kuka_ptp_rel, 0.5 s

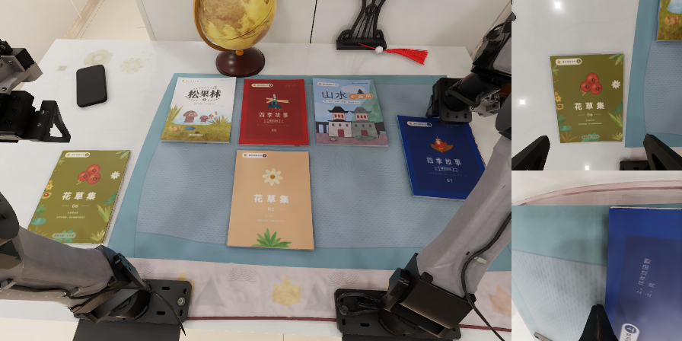R joints -25 125 92 -37 -8 68, 455 -412 11, 36 0 -93, -93 3 -36, 0. L joints 41 84 79 -75 11 40, 233 397 176, 24 -1 -97, 0 -100 1, 92. Camera -45 -5 545, 51 5 -86, 5 -100 -2

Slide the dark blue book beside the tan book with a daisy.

R: PTP_REL {A1 -1.11, A2 -3.79, A3 -5.56, A4 0.10, A5 0.69, A6 -1.17}
L: GRIP(92.0)
